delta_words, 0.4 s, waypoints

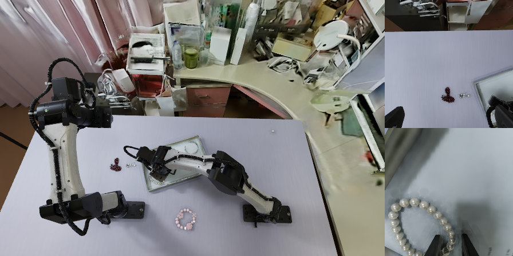R -126 949 276, -10 99 7, 53 0 85, 23. L -338 654 392, -1 88 47, 100 2 -2, 94. Camera 967, 1 88 48, 100 -1 0

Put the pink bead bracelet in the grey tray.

R right 1 up 57 near 6 tipaway 0 open 1 L right 0
